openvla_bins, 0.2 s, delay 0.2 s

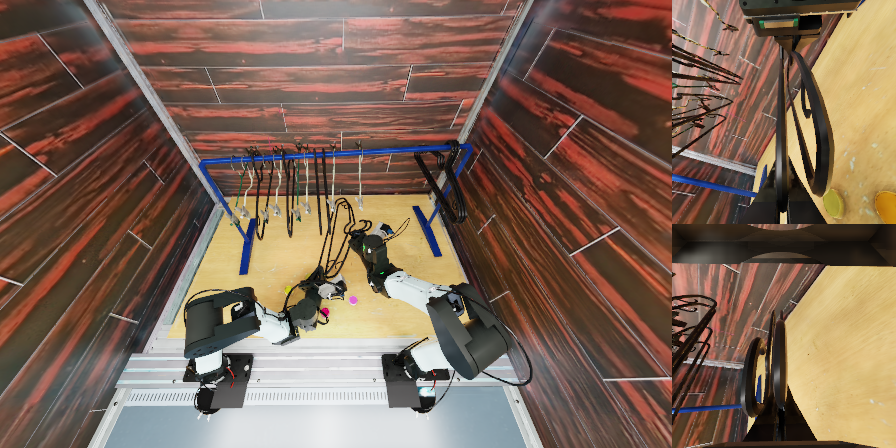R 72 34 777, -27 -55 79, 53 61 60, 4. L -57 160 727, 15 -76 63, 49 62 62, 4. Camera 796, 0 -62 -79

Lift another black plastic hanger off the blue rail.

128 128 128 128 128 128 0 128 128 128 128 128 128 0
